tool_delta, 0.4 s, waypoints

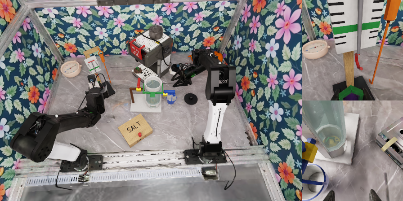R 122 758 590, -75 66 -9, -13 -1 99, 39. L -297 706 543, -26 19 95, 97 3 26, 24. Camera 875, -1 85 53, 100 1 0

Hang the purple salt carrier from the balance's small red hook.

R504499502501502500501 L510509514522504494486
